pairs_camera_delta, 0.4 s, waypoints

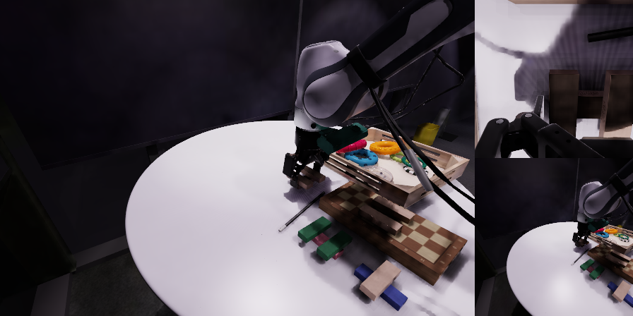R 190 64 641, 5 87 49, -84 30 -45, 88. Camera 387, -4 -87 -49

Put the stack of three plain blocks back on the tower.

position x=+1 y=-3 z=-2 rotation rx=+0.2 ry=+0.0 rz=+0.4 grip=-39
